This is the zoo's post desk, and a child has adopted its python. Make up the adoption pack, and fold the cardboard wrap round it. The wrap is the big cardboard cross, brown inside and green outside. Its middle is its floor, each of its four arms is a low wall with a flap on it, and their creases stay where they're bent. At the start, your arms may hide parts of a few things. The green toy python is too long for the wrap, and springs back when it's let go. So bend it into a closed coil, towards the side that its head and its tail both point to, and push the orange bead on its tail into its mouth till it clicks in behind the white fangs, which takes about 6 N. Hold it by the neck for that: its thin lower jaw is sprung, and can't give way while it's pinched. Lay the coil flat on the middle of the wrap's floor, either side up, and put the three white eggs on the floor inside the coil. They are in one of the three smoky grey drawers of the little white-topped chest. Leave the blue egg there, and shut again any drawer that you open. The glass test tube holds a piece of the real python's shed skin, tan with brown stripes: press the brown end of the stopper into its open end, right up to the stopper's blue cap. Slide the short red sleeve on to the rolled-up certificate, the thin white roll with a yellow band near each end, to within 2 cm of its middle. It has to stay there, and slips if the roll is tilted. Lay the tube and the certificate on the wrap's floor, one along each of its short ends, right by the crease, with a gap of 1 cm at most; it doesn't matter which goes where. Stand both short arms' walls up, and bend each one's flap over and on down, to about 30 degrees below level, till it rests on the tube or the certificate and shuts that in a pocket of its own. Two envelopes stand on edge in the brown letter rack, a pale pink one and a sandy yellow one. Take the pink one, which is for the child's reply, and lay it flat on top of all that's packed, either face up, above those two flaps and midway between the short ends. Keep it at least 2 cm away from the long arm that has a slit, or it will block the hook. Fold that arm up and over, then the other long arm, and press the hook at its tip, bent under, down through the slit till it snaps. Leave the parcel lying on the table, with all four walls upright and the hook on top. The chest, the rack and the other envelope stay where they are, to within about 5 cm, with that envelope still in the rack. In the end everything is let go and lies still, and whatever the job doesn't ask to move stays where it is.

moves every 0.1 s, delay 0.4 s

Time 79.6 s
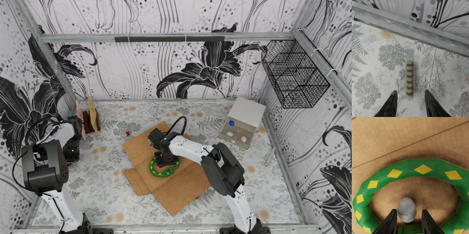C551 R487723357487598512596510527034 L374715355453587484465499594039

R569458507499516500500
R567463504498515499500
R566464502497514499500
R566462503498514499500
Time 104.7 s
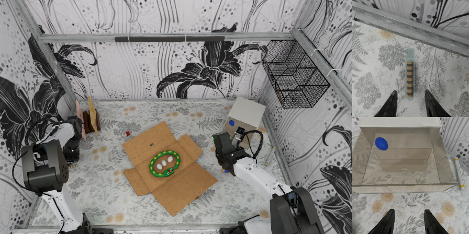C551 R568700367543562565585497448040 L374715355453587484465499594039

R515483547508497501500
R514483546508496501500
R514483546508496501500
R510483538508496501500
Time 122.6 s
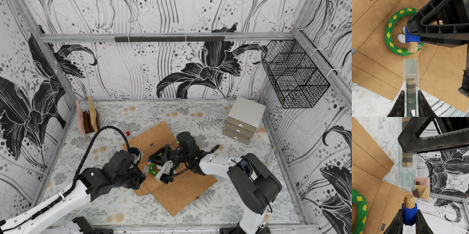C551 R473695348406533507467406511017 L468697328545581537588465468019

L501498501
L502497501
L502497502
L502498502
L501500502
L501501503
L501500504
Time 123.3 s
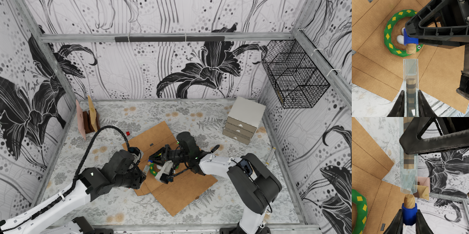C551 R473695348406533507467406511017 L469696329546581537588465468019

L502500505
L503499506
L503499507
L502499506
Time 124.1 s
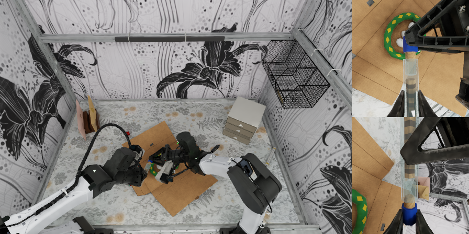C551 R473695348406533507467406511017 L470696331545581537588465468019

R499500498 L501500502501499500490
R498500497500499501490 L502500504
R498500496499498501490 L503500505502499499490
R497500494 L504500507503499499490
R496501492499497501490 L504500508503499499490
R495501490498496501490 L505501509504499498490
R494501486498495501490 L506501511504498498490
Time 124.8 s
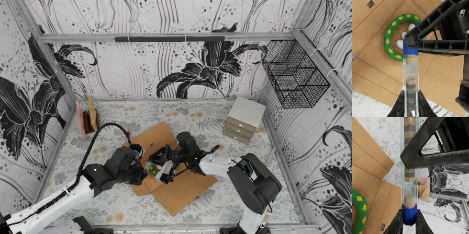C551 R474695348406533507468406511017 L470696332545581537588465468019

R493500483498494501490 L507500513505498498490
R492500482498493501490 L507500513505498498490
R492499481498492502490 L506499512505498497490
R491498481498492502490 L506499510504499497490
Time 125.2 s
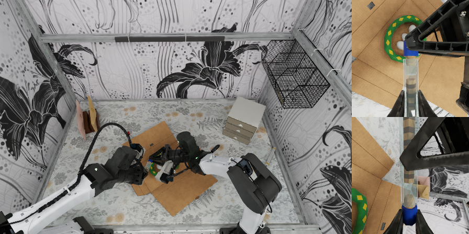C551 R474696348406534508467406511017 L470697333545581538588466468019

R491498481498492502490 L505498510505499497490
R491498480498492502490 L506498510505499497490
R491498480498492503490 L505498510505499497490
R491498480498492503490 L505498510505499497490
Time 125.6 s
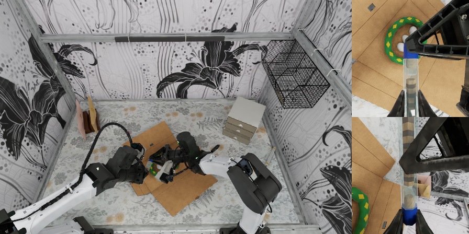C551 R474696349407535509467407512017 L471697334545581539589466469019

R492498481498492502490 L505498510505499497490
R494496486499494502490 L504496505503499498490
R496495491500496502490 L502495501502500498490
R498495494500498502490 L501494498500500499490
R499494497501499502490 L499493495499501499490
R499495496 L499493495
R499495497 L500494496
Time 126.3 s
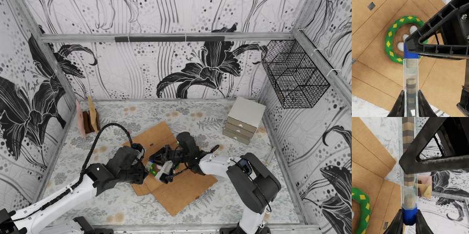C551 R474697348407535509466407512017 L471698334545581538589466469019

R500495498 L500494497
R500495498 L500494498
R500495498 L500494498
R501495498 L500494498
R501495498 L501494498
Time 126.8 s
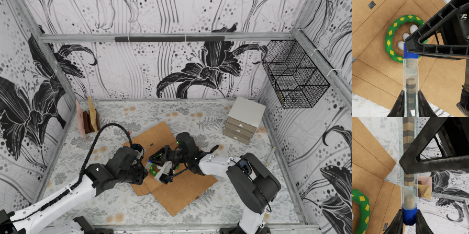C551 R473697348407535508466407512017 L470698333544581538589466469019

R501496499 L501495499
R501497500 L501496500
R502498501 L502497500
R502498501 L502497501
R502499501 L502498501
R501499501 L501498501
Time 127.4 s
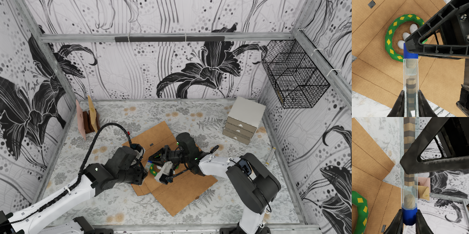C551 R473696347406533507468406511017 L470697332544581537589466469019

L501499501
hold
hold
hold
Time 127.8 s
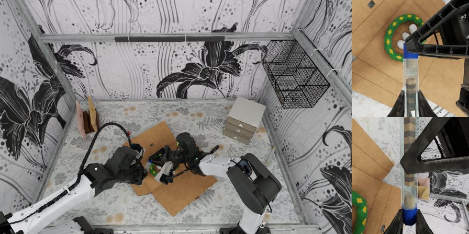C551 R473696347406533507468406511017 L470697332545581537588465469018

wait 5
R501501501500501500518
R500501501500501500518
R501501501500501500515
R503503506 L496505496497500502490
R504505509500503499500 L494508493496500504490
R504505508500503499500 L494508493496500504490
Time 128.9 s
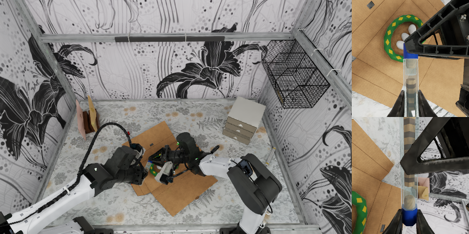C551 R472695346405532505468406510033 L471695334547579539587464467019

R512502506500503498500 L494508494496500504490
R520499505500503498500 L495506495497500503490
R529495502 L497504496498500502490
R533491498499500499500 L499503498
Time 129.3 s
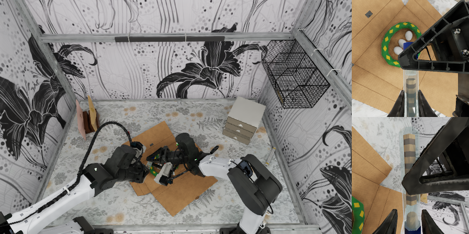C551 R472694345405532505469405510033 L472695334548578540587464467018

R535494496492502496500 L499504500497496502490
R535501496485504493500 L499506503496492504490
R533507495479507490500 L498509505495485507490
R533512494475508489500 L497511506494480508490
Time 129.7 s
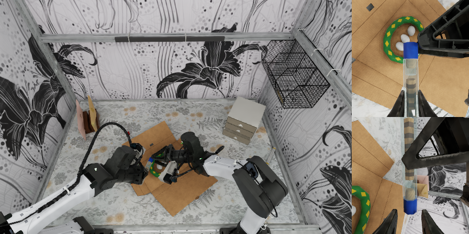C551 R480692347406532509469406511033 L470696332546581538588465468019

R532512494473510489500 L495513506494476509490
R532510496473512490500 L491514508494474509490
R531506498474513490500 L490514508496472510490
R531504499474514490500 L489513508497471510490
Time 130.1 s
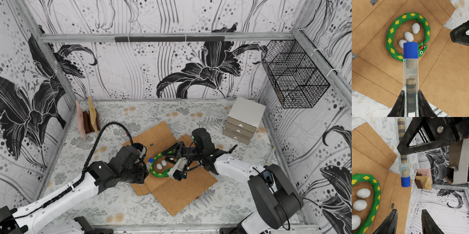C551 R491691348409539512465410526033 L471699333538585536592469476018

R532505500474516490500 L489513507498471510490
R533506499475517490500 L488513507499471510490
R534507497475518490500 L487513507501471511490
R534506498476518490500 L486513506502471511490
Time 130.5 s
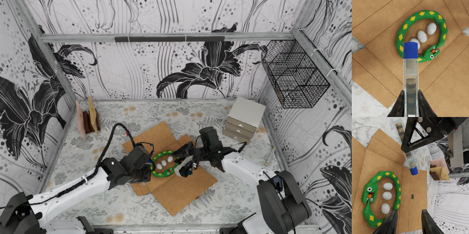C551 R500692348414549513463422551033 L471703335521590537597478498018

R534505498477519490500 L486513506503471512490
R534504498477519491500 L484513506504471512490
R534504497478520491500 L484513505505471512490
R534504497478520491500 L483512504506471513490
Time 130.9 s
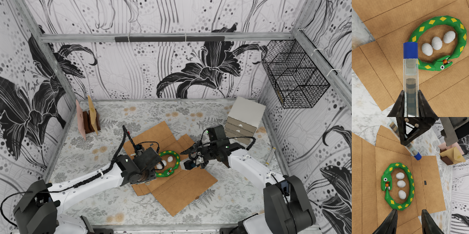C551 R510694349421559516469439572033 L471707336504592538597487522019

R534504497479521491500 L483509503506475512490
R534503497480522492500 L483506502506479511490
R534503497481522492500 L482502500505485509490
R534502497481523492500 L483500499504490508490
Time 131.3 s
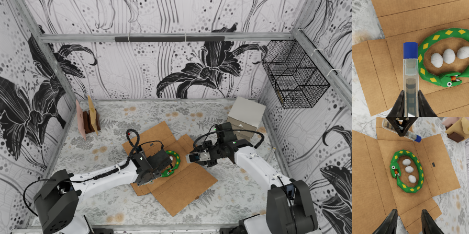C551 R521694350429568519481456588033 L471712339487591539589494544018

R534502497482523493500 L485499498503494507490
R535502497483524493500 L486500498502496507490
R535503496483524493500 L487500498502497506490
R534502497484525493500 L488500498501497506490
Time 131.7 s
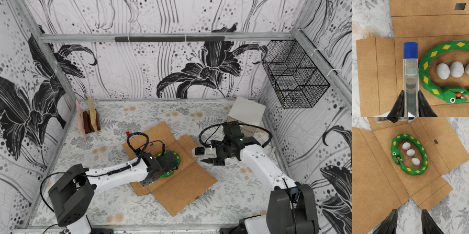C551 R531696351438576521499472596033 L470714340477589539582496557019

R534503498485525494500 L489501497501498506490
R534504498486525494500 L492501497500499505490
R534504498487526494500 L495501498
R534503498488526494500 L496501499
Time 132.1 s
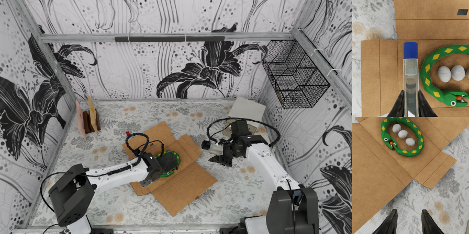C551 R541697351448582524522486596033 L469713340475588540581496559019

R534503499490526495500 L498501500
R534504499490527495500
R534505499491527495500
R534507498491527495500
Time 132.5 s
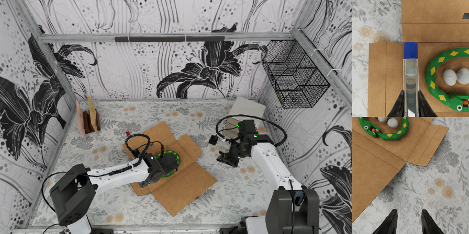C551 R551699352459587526546495588033 L467713339471587540580499560019

R535508498492527496500
R535510497493527496500
R534511497494528496500
R534512498494528496500
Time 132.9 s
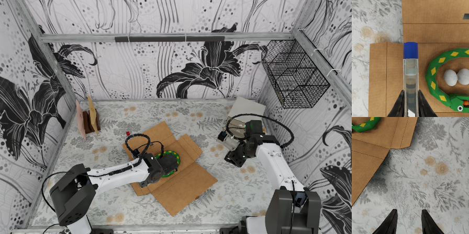C551 R561700353470591529569499573033 L467713339471587541580499560019

R534511499496528496500
R535510500497528496500
R535512500498528497500
R535511500499528497500
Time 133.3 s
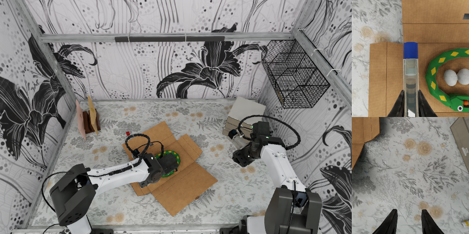C551 R571703353481593531586500551033 L467713339471587540580499560019

R535511501500528497500
R535510501500528497500
R525507501500520497500
R516506501499512498500
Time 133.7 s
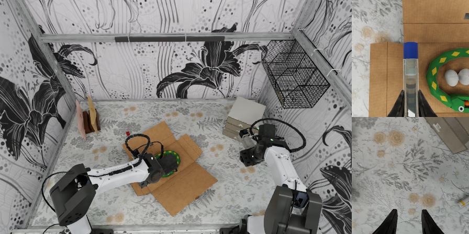C551 R581706353493594534597499525033 L467713339470587540580500560019

R508506499498506499500
R504506498497503499500
R503506497497501499500
R503507497497501499500
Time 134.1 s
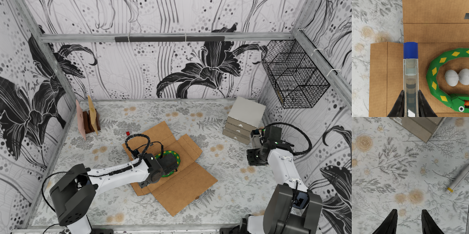C551 R589707354502593537600497502033 L467713339470587540580500560019

R502506497497500499500
R501505498
R500502499
hold
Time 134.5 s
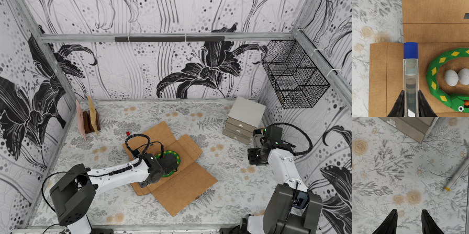C551 R590707354504593537600496500033 L467713339471587540580499560019

hold
hold
R510503500501508500500
R520505501502516500500
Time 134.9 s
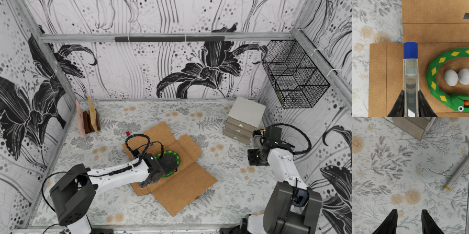C551 R590708354504593535600496500033 L467713339471587540580499560019

R528508502504523499500
R533509504506526499500
R533507506508527499500
R534505507510528499500
R535504509511528498500
